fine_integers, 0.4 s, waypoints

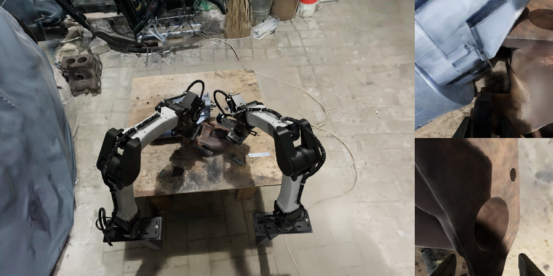R 345 -143 45, 14 7 -99, 78 -62 7, 62. L 357 62 86, 27 -8 -96, -49 -87 -7, 31. Camera -173 -9 931, 51 -1 -86, -4 -100 -2
34486,-14287,4519,-28121,-13774,-2530,6160,35701,6190,8579,30002,-8097,4432,3101

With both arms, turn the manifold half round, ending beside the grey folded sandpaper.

34574,-14154,3433,-28115,-13789,-2213,6298,35682,6401,8576,30030,-7960,4466,3078
